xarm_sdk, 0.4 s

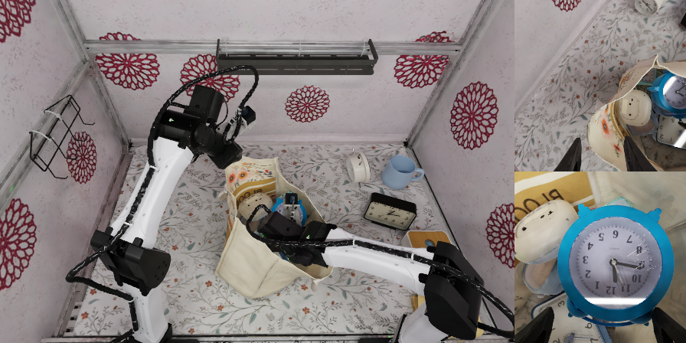R 282 -27 130, 65 3 -76, 0 -100 -5, 92. L 410 118 321, 49 -35 -80, -75 -63 -18, 41. Camera -128 62 891, 64 -1 -77, -1 -100 0
right.set_servo_cartesian([281.8, -27.1, 129.9, -176.5, -40.3, -2.5])
right.set_gripper_position(838)
left.set_servo_cartesian([410.3, 118.4, 321.2, -167.3, -35.1, -57.4])
left.set_gripper_position(374)

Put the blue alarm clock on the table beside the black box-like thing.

right.set_servo_cartesian([290.8, -30.1, 106.2, -178.3, -38.4, -1.3])
right.set_gripper_position(828)
left.set_servo_cartesian([410.2, 118.5, 321.4, -167.2, -35.2, -57.4])
